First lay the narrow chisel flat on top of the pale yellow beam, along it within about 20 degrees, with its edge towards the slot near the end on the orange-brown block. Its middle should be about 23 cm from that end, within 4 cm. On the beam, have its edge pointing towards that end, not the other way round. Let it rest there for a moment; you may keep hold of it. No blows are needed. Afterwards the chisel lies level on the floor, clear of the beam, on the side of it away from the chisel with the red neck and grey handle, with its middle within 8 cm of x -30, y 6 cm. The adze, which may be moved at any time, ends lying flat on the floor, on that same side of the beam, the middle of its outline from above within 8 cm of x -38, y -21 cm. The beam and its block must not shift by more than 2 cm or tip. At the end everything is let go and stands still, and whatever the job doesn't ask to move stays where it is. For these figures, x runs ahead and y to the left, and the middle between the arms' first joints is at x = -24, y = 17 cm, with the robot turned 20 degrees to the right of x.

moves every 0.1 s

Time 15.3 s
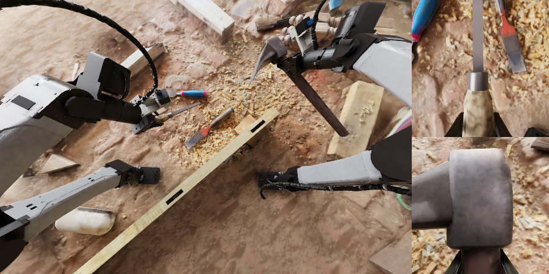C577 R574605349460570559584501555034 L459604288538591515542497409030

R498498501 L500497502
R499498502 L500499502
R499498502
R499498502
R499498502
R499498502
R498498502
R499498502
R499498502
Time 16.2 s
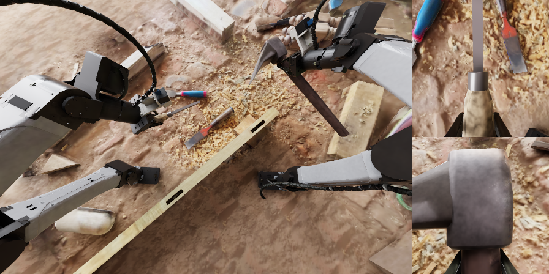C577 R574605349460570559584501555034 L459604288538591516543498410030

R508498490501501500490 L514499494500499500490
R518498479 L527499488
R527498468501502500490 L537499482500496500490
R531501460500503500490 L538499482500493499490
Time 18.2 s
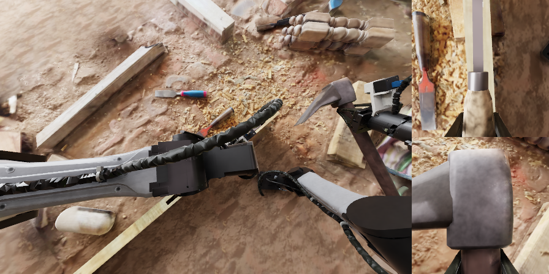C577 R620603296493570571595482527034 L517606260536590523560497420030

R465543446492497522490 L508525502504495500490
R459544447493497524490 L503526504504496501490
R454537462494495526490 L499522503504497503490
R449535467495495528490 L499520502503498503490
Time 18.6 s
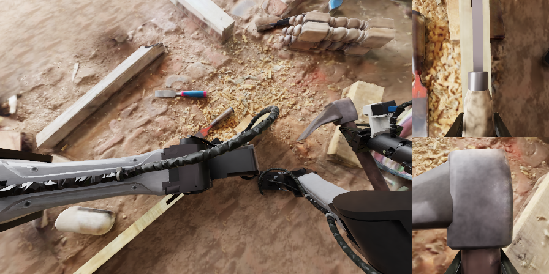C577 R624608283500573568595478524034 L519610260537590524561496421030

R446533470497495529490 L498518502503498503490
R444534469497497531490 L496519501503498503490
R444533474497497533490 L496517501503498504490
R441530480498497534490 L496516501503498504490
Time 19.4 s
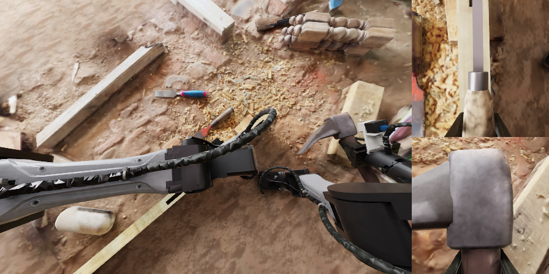C577 R626613271507575566592470524034 L520611260538589524562495421030

R434527489500498540490 L494516501503499504490
R433527490500498541490 L494515501503499504490
R432526493501498542490 L495514501503499504490
R431525496501498543490 L495513501503499504490
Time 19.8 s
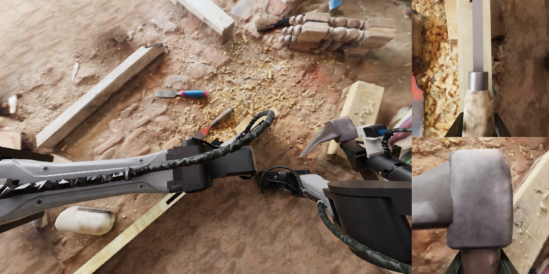C577 R627614269509575566591467525034 L519613260538589525562496421030

R431525498501499543490 L496511501503499504490
R431524499501499544490 L496508501502499503490
R431524499501500544490 L496508501501499503490
R431525497501500544490 L496509501501499503490
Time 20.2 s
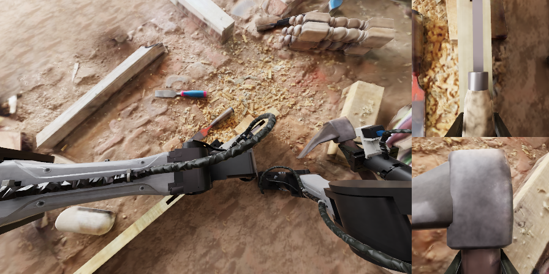C577 R625616268506575565592470526034 L519613260537589527562498421030

R433522497501500543490 L496509501500499503490
R439513498502500539490 L497509501500499503490
R445505500503500534490 L497508501
R447504501503500533490 L497508501
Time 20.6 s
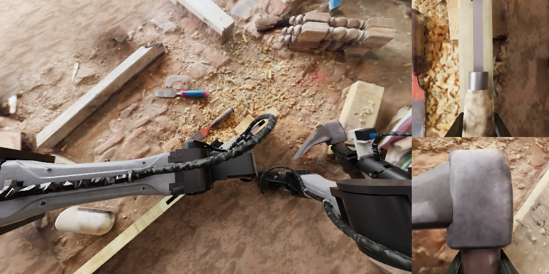C577 R623619267502576565593476526034 L519613260537589527562498422030

R446504501503500533490 L497507501
R446504502503500534490 L497507501
R446502502503500533490 L497507501
R448499502503500531490 L496507501
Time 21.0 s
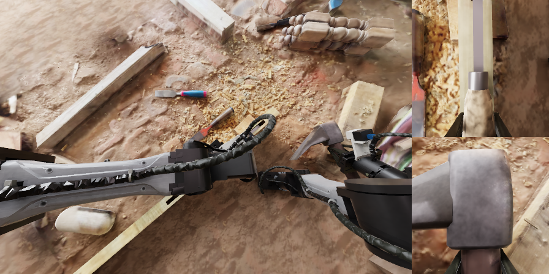C577 R621622267497577564595482526034 L519613260537589527562498422030

R451495503503500528490 L497507500
R455492503503501525490 L497507501
R459492503504501523490 L497507500
R462491503504501522490 L497507501
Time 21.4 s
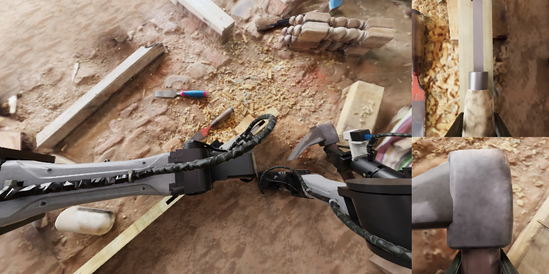C577 R618622267492577564596488527034 L519613260537589528562498422030

R464491504504501520490 L497507500
R468491504504501518490 L497507500
R471491504504501516490 L497507500
R474491505504501515490 L497507500
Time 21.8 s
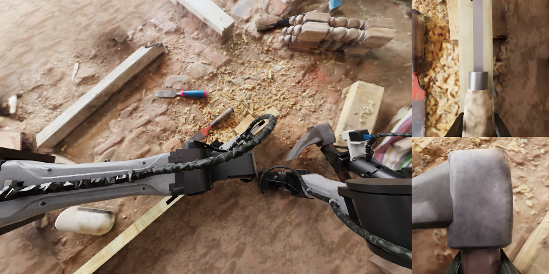C577 R615622266488576563596493527034 L519613260537589528562499422030

R477491505504501513490 L497507500
R480491505505501512490 L497507500
R483491505505501510490 L497507501
R486491505505500508490 L497507500
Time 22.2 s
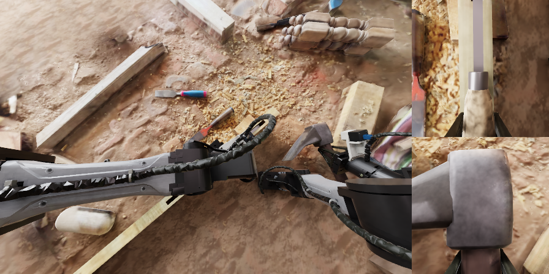C577 R612622266484576563597499526034 L519613260537589528562499422030

R489492506505500506490 L497507500
R493492506505500504490 L497507500
R496493506505500503490 L497507500
R498494506506501502490 L497507500
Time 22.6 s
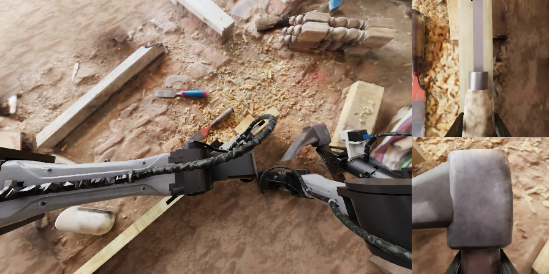C577 R609622266481575563596503526034 L519613260537589528562499422030

R500494506506501501490 L497507500
R501494507506500500490 L497507500
R501494507506500500490 L497507500
R501494507506501500490 L497507500
R501494507506501500490 L497507500
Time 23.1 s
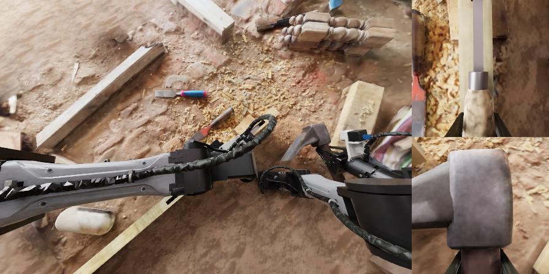C577 R609621266480575563596503526034 L519613260537589528562499422030

R501494507506501500490 L497507500
R501494507506501500490 L497507500
R501494507506501501490 L497507499
R501494507506501501490 L497507499
R501497507506501501490 L497493496
R501501507506501501490 L497478493
R501502507505501501490 L497471492
R501506508505501501490 L497466479
R501509508506501500490 L499463469
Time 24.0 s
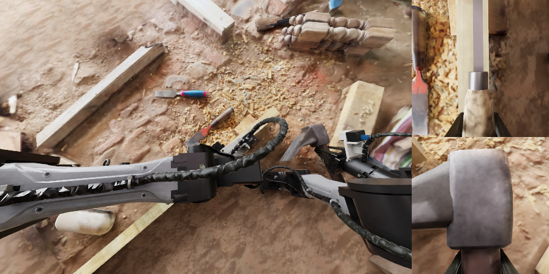C577 R609623266480575563596504527034 L519611257532590528562502422030

R502512508506502500490 L500469460
R502513508506502500490 L500475457498499498490
R504512509506501499490 L499480459498497499490
R505511509506502499490 L500482460498496499490
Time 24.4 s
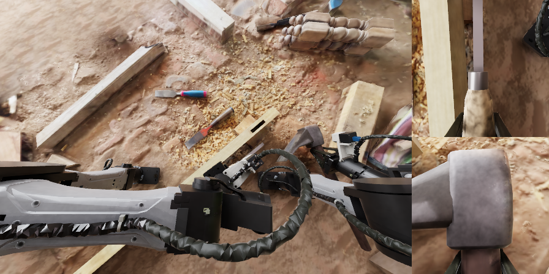C577 R608628266479575563596504527034 L519608242532591527560502420030

R505511509506502499490 L500486461498496498490
R503511509506502499490 L500488461498496498490
R502511509506502500490 L500496465499496498490
R502510510506502500490 L501502468499497497490
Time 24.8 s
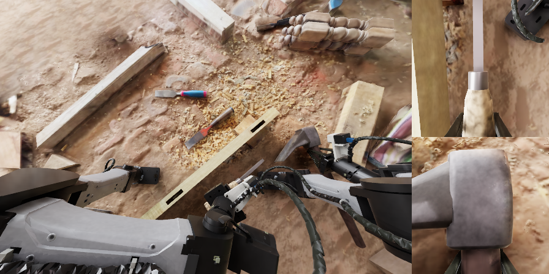C577 R608632266480575563596503527034 L519611228530592527561503421030

R503509510505502501490 L501512477499497497490
R503509510506502500490 L502518483498497496490
R503508509506502500490 L502526491498497497490
R502508509506502500490 L504529495499498496490
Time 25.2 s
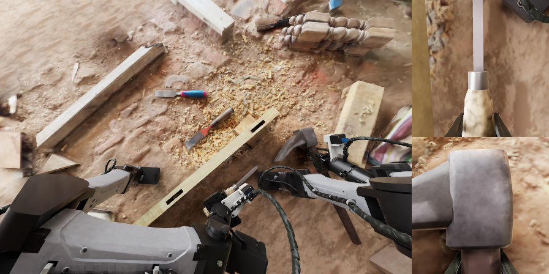C577 R609635266480575562596503527034 L517623223528592527562504422030

R501507509506502500490 L506529496498499495490
R502507509506502500490 L508528496498499494490
R501506509506502501490 L510523496498500494490
R501506509506501500490 L512519496498500494490
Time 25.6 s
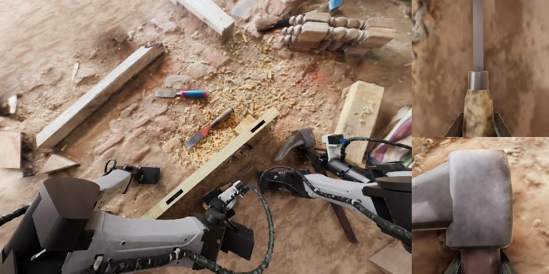C577 R609637267480575563596505526034 L516636223527592528563505423030

R501507509506501499490 L512511496498500494490
R501508508505501499490 L511505496498500494490
R501509507504501499490 L510500496498500495490
R502509506504501498490 L508502496498500496490
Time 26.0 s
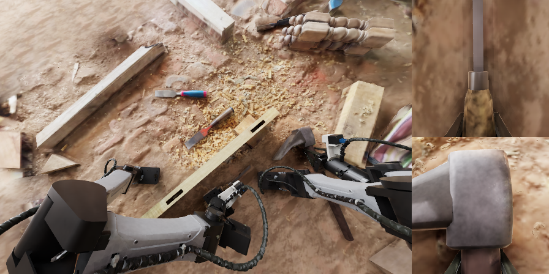C577 R608637267479573565597505525034 L517640223529591529563505422030

R502509505503500498490 L508504495497501496490
R502509505503500497490 L508506494496501497490
R502508505502500497490 L508506494495500497490
R502508504502500497490 L508506494495500497490
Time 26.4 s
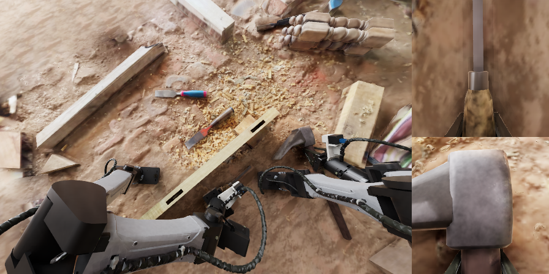C577 R608638268479573565597506525034 L517640223530590531563505422030

R502508504502500497529 L508506494495500498525
R502508504502500497529 L508506494494500498525
R502508503501500496525 L508505494494500498522
R498512497496498498500 L501504496495501501500
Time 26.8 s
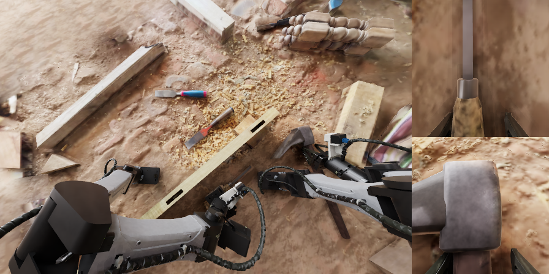C577 R610636270481569570597503524062 L520641222535589529563500422054

R498513496495498498500 L496504498497501503500
R498513495495498498500 L494503499498501504500
R498497494495498498500 L493487500499501504500
R499482493495498498500 L493471500499501504500
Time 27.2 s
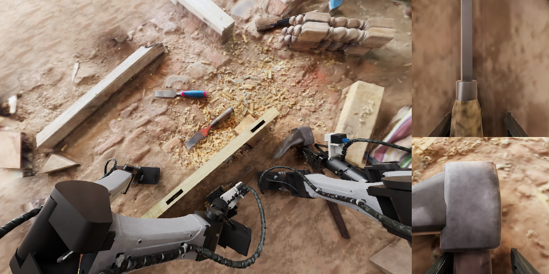C577 R609635270481568571597503523062 L520641222534590527563499422054

R499463491495498498500 L495451500499501503500
R501451489494498498500 L497433500
R503453482490497496500 L502418500
R501459477486496497500 L501413502501500496500
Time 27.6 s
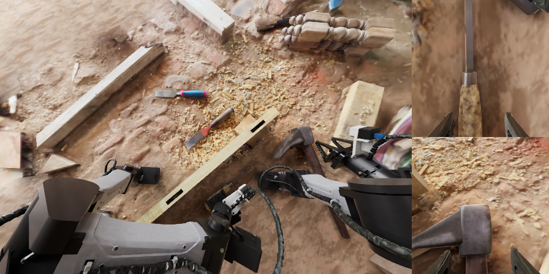C577 R610614272481561577598503522062 L521627220532592525563499422054

R499482477484496497500 L496436504
R498502478484495496500 L492459506
R499518479483494495500 L490477507
R504522479483494492500 L494479505
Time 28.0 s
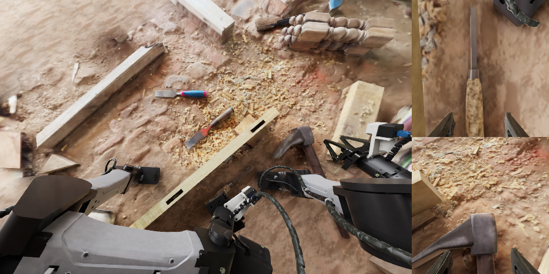C577 R608606272478559578597508521062 L520620221530592525563501422054

R508523480483494490500 L498478503501500497500
R509523480483494489500 L500478503501500496500
R509523480483495490500 L502478502501500495500
R509523480484495491500 L504481501500500495500
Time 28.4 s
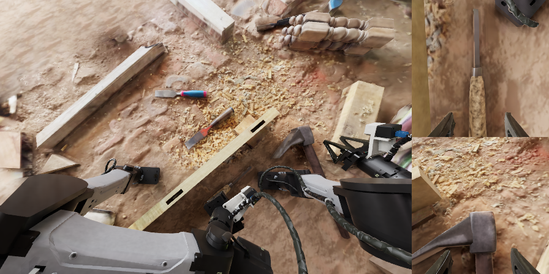C577 R608607271479561577597505523062 L519616221531592525563500422054

R507521482484496493500 L503489502501500497500
R504518484486496495500 L502497502
R501515486487497497500 L500502502
R499512488489498499500 L501502501
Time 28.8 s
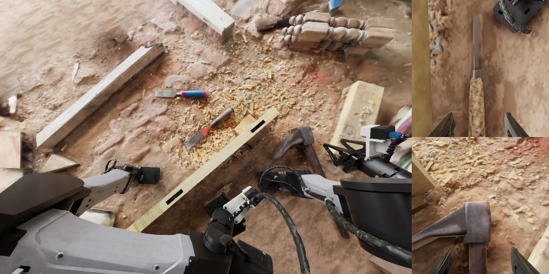C577 R610610269481567572597501524062 L519613221533591526563499422054

R498510490491498500500 L501502500
R498507493493499501500 L501503500
R498504495496499501500 L501503500
R499502498 L501503499
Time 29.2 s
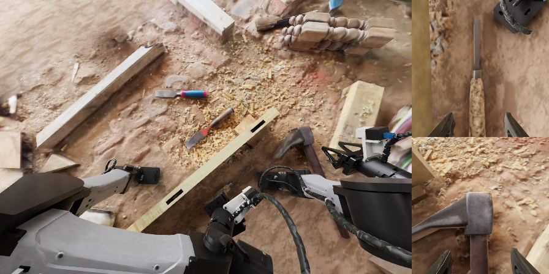C577 R610612267481571567597502526062 L519613222533591526563499422054

L501502499
L501502499
L501502499
L500503499
L500503500
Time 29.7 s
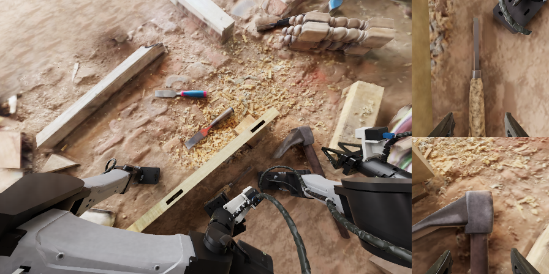C577 R610612267480572567597502526062 L520613222533591526563499422054

L500502500
hold
hold
hold
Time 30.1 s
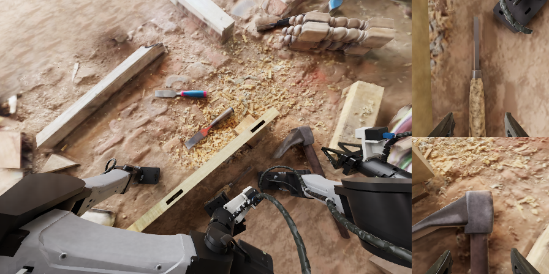C577 R610612267480572567597503526062 L520614222532591526563500422054

hold
hold
hold
hold
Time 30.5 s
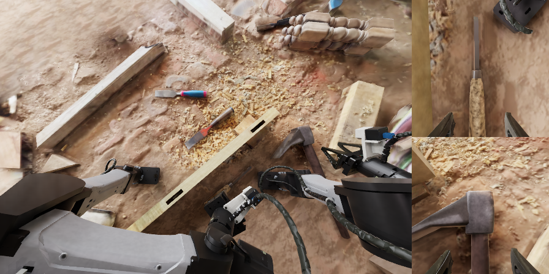C577 R610612267480572567597503526062 L520614222532591526563500422054

hold
hold
hold
hold
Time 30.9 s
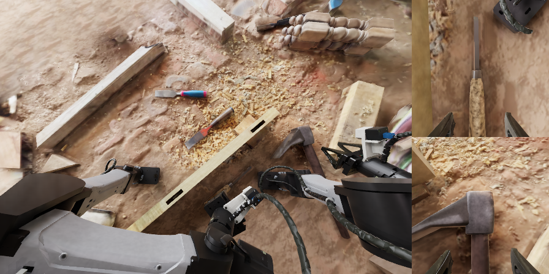C577 R610612267480571567597503526062 L520614222532591526563500422054

hold
hold
hold
hold
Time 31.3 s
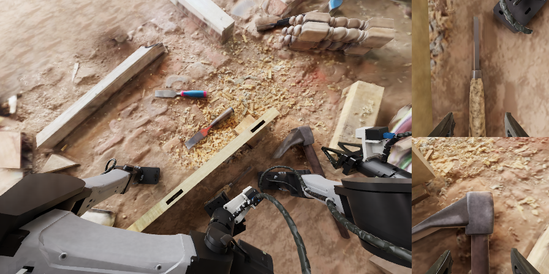C577 R610612267480571567597503526062 L520614222532591526563500422054

done
